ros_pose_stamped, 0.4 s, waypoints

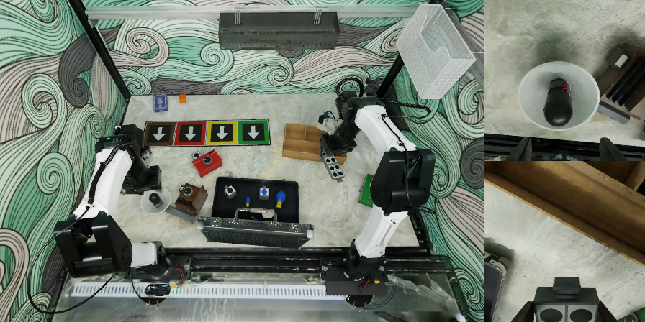R 358 -257 118, 1 17 -99, 32 -94 -16, 44. L 211 332 137, 0 0 -100, 13 -99 0, 53. Camera -136 26 888, 52 2 -85, 1 -100 -2
right_pose: {position: {x: 0.3579, y: -0.2569, z: 0.1181}, orientation: {x: -0.984, y: -0.159, z: -0.017, w: 0.082}}
right_gripper: {position: 0.0442}
left_pose: {position: {x: 0.2107, y: 0.3322, z: 0.1375}, orientation: {x: 0.998, y: 0.067, z: 0.000, w: 0.000}}
left_gripper: {position: 0.0529}

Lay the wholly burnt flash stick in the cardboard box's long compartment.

right_pose: {position: {x: 0.4018, y: -0.2448, z: 0.1479}, orientation: {x: -0.863, y: -0.468, z: -0.111, w: 0.158}}
right_gripper: {position: 0.0276}
left_pose: {position: {x: 0.2106, y: 0.3321, z: 0.1375}, orientation: {x: 0.998, y: 0.067, z: 0.000, w: 0.000}}
left_gripper: {position: 0.0537}
